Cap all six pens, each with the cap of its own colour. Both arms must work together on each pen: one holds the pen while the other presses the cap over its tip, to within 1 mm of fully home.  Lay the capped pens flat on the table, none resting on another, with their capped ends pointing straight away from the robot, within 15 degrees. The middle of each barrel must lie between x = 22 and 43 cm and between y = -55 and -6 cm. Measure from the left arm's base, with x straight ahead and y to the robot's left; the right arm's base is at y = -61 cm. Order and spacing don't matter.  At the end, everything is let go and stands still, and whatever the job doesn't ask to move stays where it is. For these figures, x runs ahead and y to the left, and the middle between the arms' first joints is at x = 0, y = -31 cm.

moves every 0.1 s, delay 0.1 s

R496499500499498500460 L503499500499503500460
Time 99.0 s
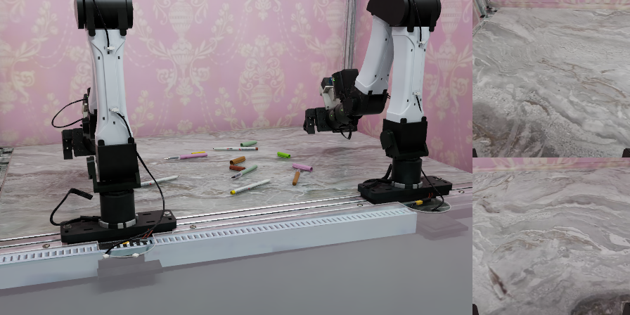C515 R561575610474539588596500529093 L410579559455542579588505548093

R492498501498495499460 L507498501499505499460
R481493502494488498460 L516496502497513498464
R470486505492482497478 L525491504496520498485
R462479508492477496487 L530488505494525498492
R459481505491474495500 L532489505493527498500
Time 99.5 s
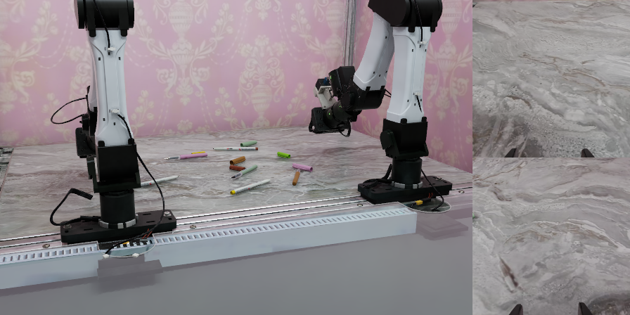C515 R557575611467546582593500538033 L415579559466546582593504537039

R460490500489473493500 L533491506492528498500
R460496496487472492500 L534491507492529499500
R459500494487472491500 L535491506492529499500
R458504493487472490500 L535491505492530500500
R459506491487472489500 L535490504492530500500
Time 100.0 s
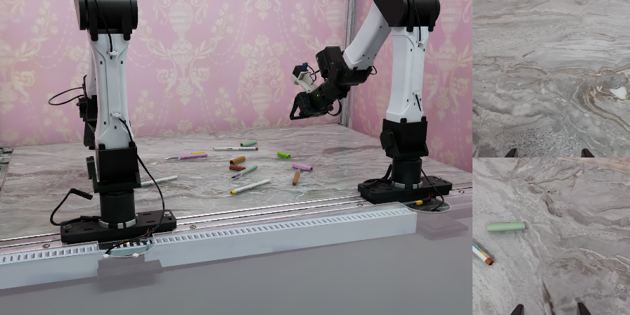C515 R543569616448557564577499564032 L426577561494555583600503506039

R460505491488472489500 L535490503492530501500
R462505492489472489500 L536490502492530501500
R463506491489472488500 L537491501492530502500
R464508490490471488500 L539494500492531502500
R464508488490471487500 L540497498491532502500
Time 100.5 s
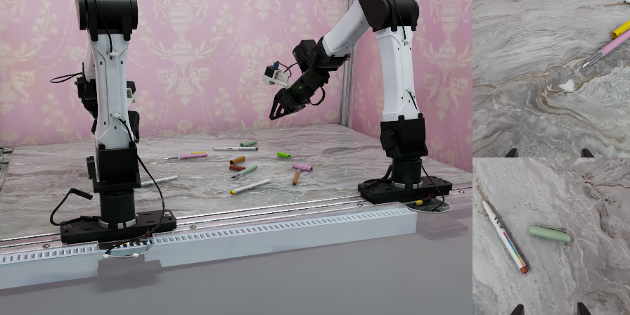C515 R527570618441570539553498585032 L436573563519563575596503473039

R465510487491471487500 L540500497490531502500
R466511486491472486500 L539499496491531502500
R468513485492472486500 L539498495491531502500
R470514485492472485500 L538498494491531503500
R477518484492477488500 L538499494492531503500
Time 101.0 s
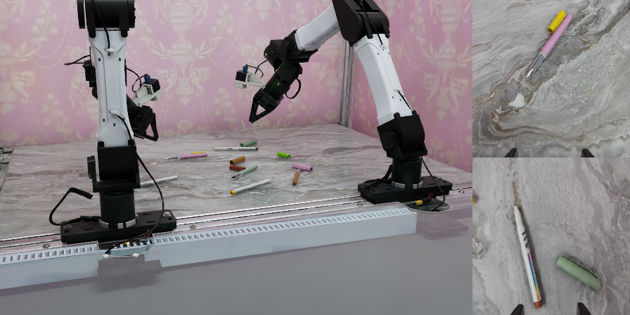C515 R511572621444581516522496597032 L448572566539572558581503441039

R484522483493483490500 L538499493492531503500
R495521481493489492500 L537500491492530504500
R499516485494494495500 L536499491492530504500
R500507490496496497500 L536499490492530504500
R500502494498498498500 L534499490492530505500
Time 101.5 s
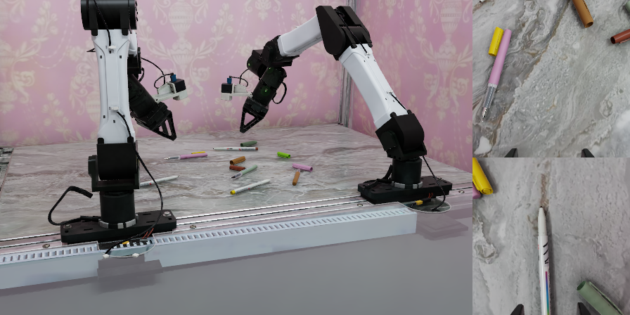C515 R505579618450586503505500600032 L460572568550579536555504416039

R499501494498498499500 L534501489492529506500
R499500495498499499500 L532501488493529506500
R499501495498499499500 L530503487493528507500
R499501495498499499500 L528503487493528508500
R499501494497499499500 L527503487493528509500
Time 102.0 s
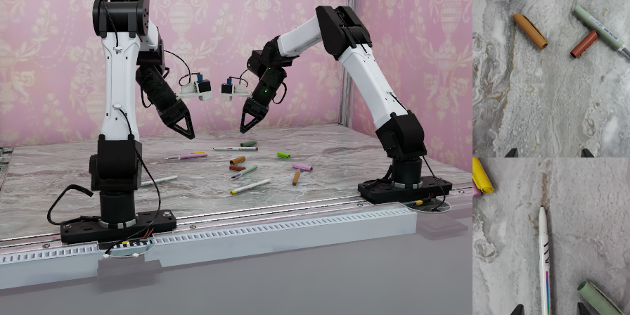C515 R505579618450586503505500600032 L473572569552584514522503402039

R499501495498499499500 L527503487494528510500
R499501495498499499500 L526504487494528510500
R499501494497499499500 L525505485494528510500
R499501494498499499500 L524505486494528510500
R499501494498499499500 L523506485495528510500
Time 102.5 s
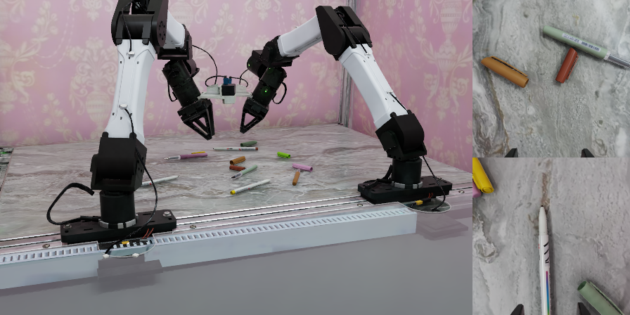C515 R505579618450586503505500600032 L486573572544590499487505401039

R499501494498499499500 L521505485495527510500
R499501495498499499500 L517505484495524509500
R499501495497499499500 L512504484495520508500
R500501495498499499500 L506506483494515507500
R500501495 L502507483494511506500
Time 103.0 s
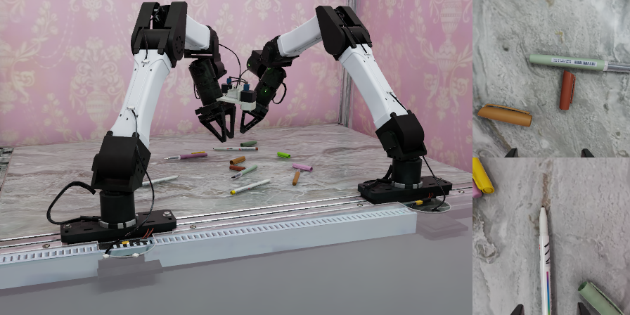C515 R505580618450586503505500600032 L496575572534594490458505410039

R500500495 L501508484494508505500
R500501495 L502508485494506504500
R500501495 L502507487494505503500
R500501495 L501508487494504502500
R500501495 L500508488494503502500
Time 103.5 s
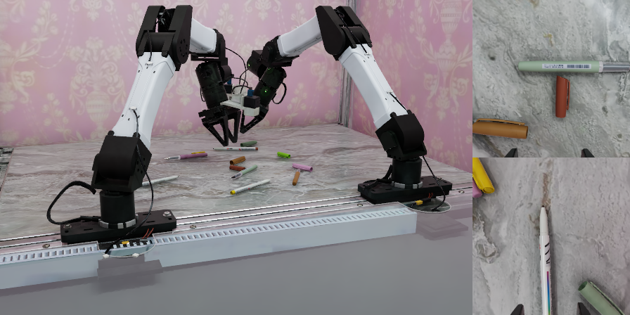C515 R505580618450586502505500600032 L497577571529595487451503413039

R500501495 L500506488494502502500
R500501496 L500506488494501502500
R500500497 L500505488494501501500
L500505488494501501500
L499505487494501502500
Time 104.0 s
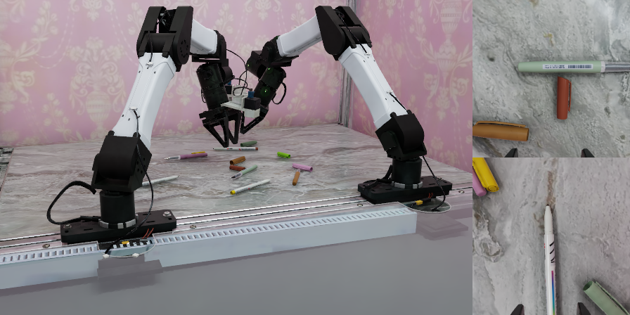C515 R505580617451587501504501600032 L497578571529595487450504414039

L499505486493501502500
L499505486493501502500
L499505486493501502500
L499505486493501502500
L499505486493501502500
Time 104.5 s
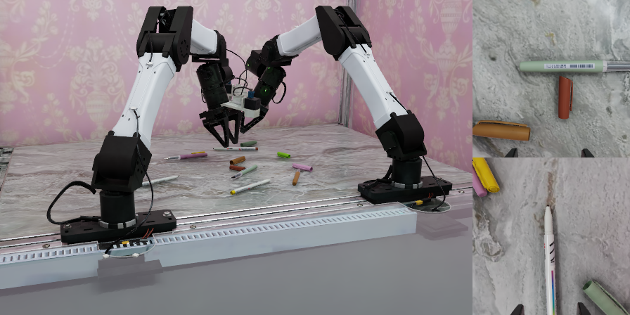C515 R505579617451587501504501600032 L497578572529595488450504414039

L499505486493501502500
L499504486493501502500
L498503489495501501500
L498500493497501500500
L499499495
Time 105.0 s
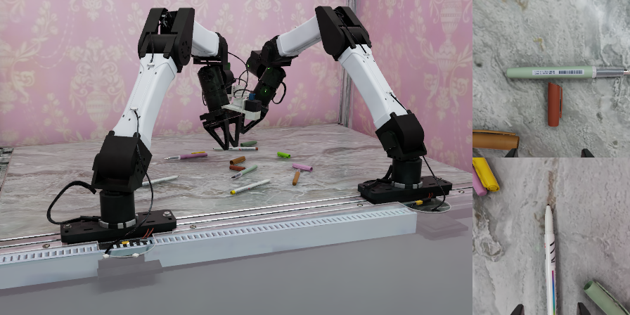C515 R505580617451587501504501600032 L497579569528595483449500414039

L499499496
L499499496
L499499496
L499499496
L499499496
L499499496
L499499496
L499499497
L499498498
L500498499
hold
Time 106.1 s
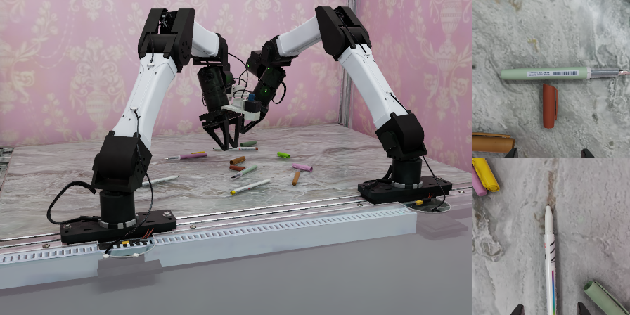C515 R505580617451587501504501600032 L497580568527594482448498414039

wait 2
L502497499501499502500
L503495499503499504500
L507492496507500510500
L510489495510500516500
L512484496515499519500
L511479501518498519500
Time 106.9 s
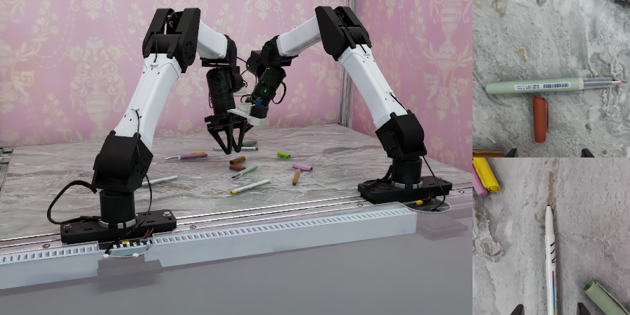C515 R505580617451587501504502600032 L500581565517597482446494416039

L504478505517497515500
L499485510514496510500
L496492511511496507500
L496495510510496505500
L498494510509497504500
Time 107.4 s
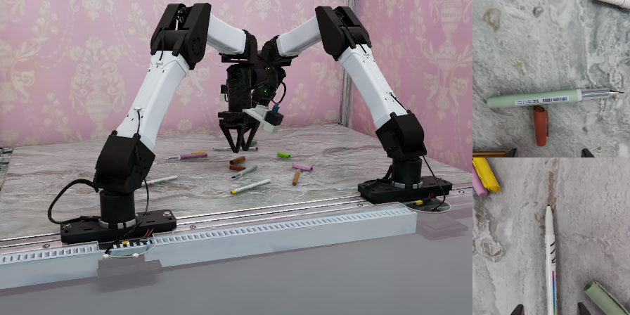C515 R505580617451587501504502600032 L503580563501600492446494416039

L500494509509497502500
L502494509508498501500
L502493508507498500500
L502489509508498499500
L502489509507498499500
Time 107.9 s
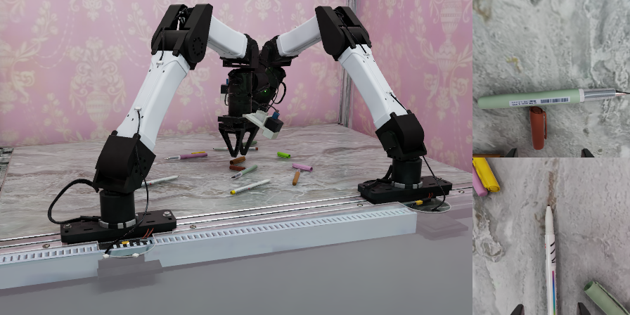C515 R505580617451587501504502600032 L503583563498600494447493416039

L501488508507498499500
L502486509507498499500
L502486509507499499500
L502486508507499499500
L502486508507499499500
L502486508507499499500
L502486508507499499500
L501486508506499499500
L501487507506499499500
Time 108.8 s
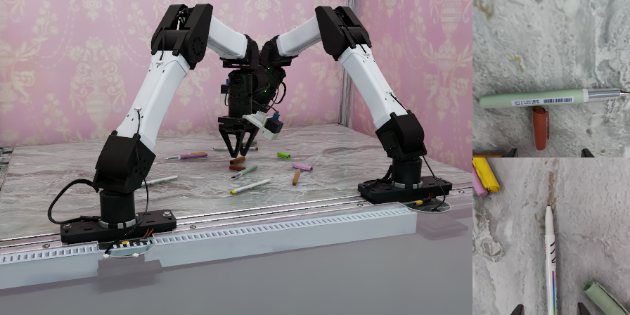C515 R505580617451587501504502600032 L503583563498600495447494415039

L501489506505499499500
L501489506505499499500
L501489505505499499500
L501489505505498499500
L501489505504498499500
L502489506504499499500
L502490506504499499500
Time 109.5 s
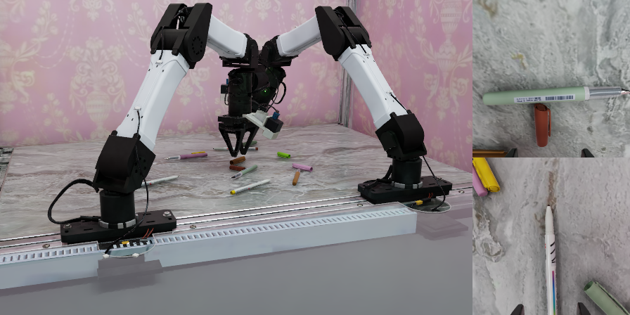C515 R505580617451587501504502600032 L503582564498600496447495415039

L502489506504499499500
L502489505504499499500
L502489505504499499500
L502489506504499499500
L502490506504499499500
L501490506504499499500
R497507500500499500500 L502496506504499499500
R495514500500498500500 L502502506504499499500
R492523500500497500500 L502511506504500499500
R490529500499496500500 L502518505504500499500
R493524500499497499500 L502513507504500499500
R494520500 L503512508505500499500
R494515502 L504512509505500499500
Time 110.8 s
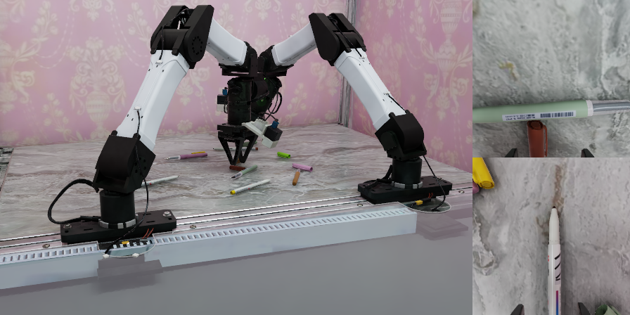C515 R503588616451587498501503600032 L502588563498600496447495415039

R495510503 L502511507504500499500
R495513502 L503510507503500500500
R496515501 L503511507
R498513501 L502510506
R499514500 L501513504
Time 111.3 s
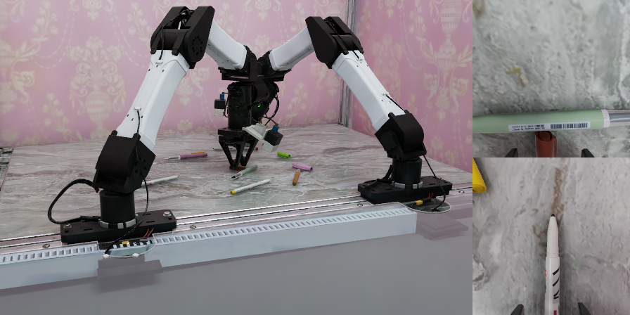C515 R501591617451587498499502600032 L503590564499600499447498415039

R499514500 L500515503
R500513500 L500515502
R500515499 L500516503
R501516498 L500517503
R501515498 L500516503
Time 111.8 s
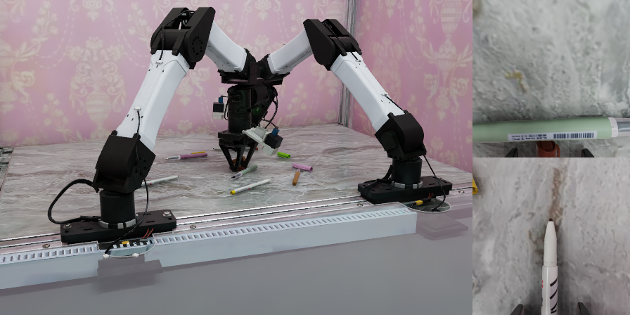C515 R499593617450587499499501600032 L503592564499600499447499415039

R502514498 L500514503
R503514497 L500513503
R504514496498501498500 L500513503
R504514496498501498500 L500513503
R505514496498501498500 L500513502
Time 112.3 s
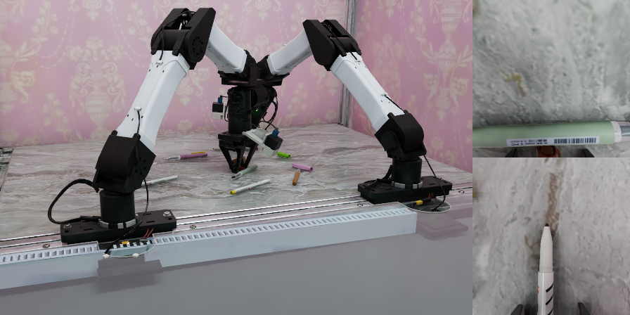C515 R499593618449586500499499600032 L503593564499600499447499415039

R505515495497501498500 L500513503
R506515494497501497500 L500513502
R506515494497501497500 L500513502
R506515494497501497500 L500513503
R506515494497501497500 L500513503
R506515494497501497500 L500513503
R506515494497501497500 L500513503
R506514494497501497500 L500513503
R507514494497501496500 L500513502
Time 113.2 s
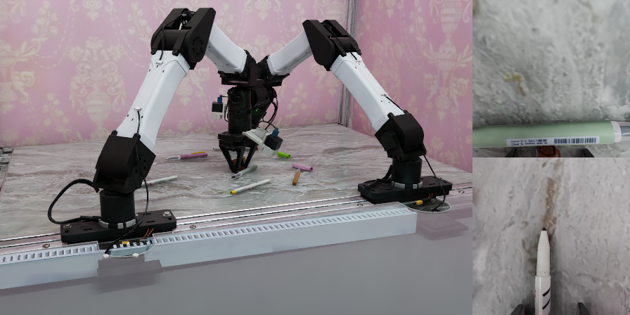C515 R498593618448585500498499600032 L503593564499600499447499415039

R508514494497501496500 L500513503
R508514494497501496500 L500513503
R508514494497501496468 L500513502501500501461
R508514494497501496468 L500513502501500501461
R509514495497502495487 L499513500499500502483
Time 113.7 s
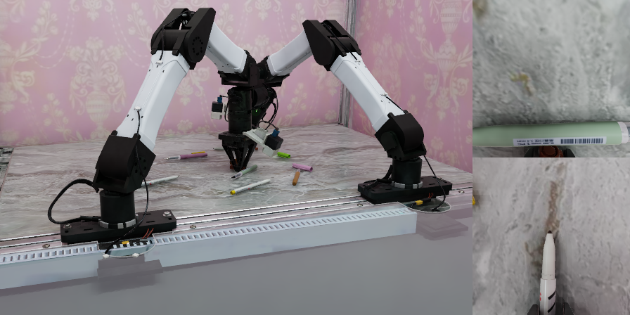C515 R497593618447585500498499600011 L503593565500600501447501415015

R509514496497502495493 L498513499499500502488
R509514496498502495493 L498512499499500502488
R509514496498502495493 L498513499499500502488
R509514496498502495493 L498513499
R509514496497502495493 L498513499
R509514496497502495493 L498505499
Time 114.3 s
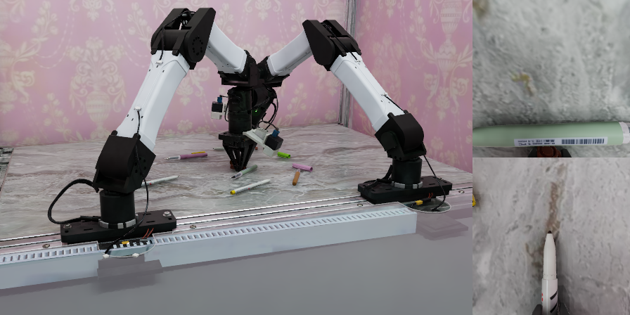C515 R497593618447585500498499600008 L503593565500600501447501415013

R509514496497502495493 L498497499
R509514496497502495493 L498483499
R509514496497502495493 L498468499
R509514496497502495493 L500470502
R509514496497502495493 L500470503
R509514496497502495493 L499472501
R509514496497502495493 L500475502502489501490
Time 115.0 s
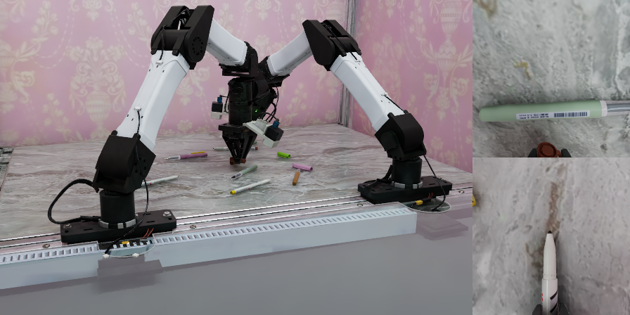C515 R497593618447585500498499600008 L503587564498600498447497415013

R509514496497502495493 L501479504503478500490
R509514496497502495493 L500485503503458500490
R509514496497502495493 L500487503503442500490
R509514496497502495493 L501487505504430500490
R509514496498502495493 L501487505504424501490
